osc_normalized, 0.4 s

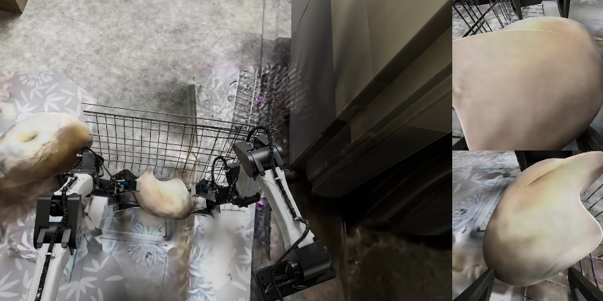R 317 -142 46, 18 86 -47, 97 -23 -6, 79. L 399 29 38, -23 -82 -52, -95 30 -5, 87. Camera 50 28 1273, 31 -26 -91, -31 -94 16

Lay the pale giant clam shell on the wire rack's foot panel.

[-0.027, -0.100, 0.071, -0.016, 0.067, -0.033, -0.79, 0.113, 0.137, 0.032, 0.046, -0.071, 0.035, -0.91]
